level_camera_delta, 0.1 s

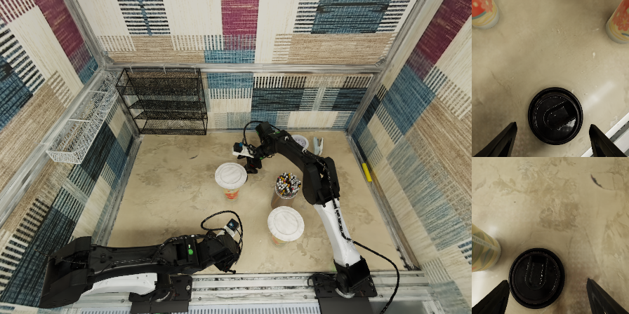R 23 800 592, -72 70 -4, -7 -2 100, 82. L -36 806 237, 35 83 43, 77 0 -64, 81. Camera 872, 0 78 62, 100 0 0

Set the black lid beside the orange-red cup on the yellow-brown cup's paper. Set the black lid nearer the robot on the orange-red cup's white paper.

R497507491495498501499 L500499500500500500501
